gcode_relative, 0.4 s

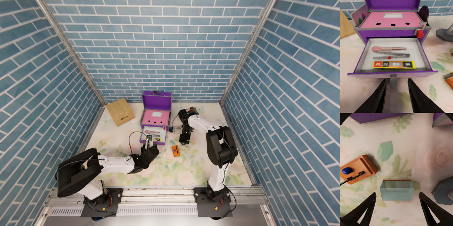R 333 -171 50, -1 5 -100, 97 -22 -2, 89. L 286 53 52, 84 -10 -53, -10 -99 3, 43. Camera -54 -58 801, 64 -1 -77, -1 -100 1

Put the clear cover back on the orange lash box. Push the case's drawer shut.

T1 G91 G1 X1.1 Y-0.1 Z0.2 A0.0 B0.0 C0.0 S89.5
T2 G91 G1 X0.5 Y0.2 Z0.1 A0.2 B0.0 C0.2 S44.0
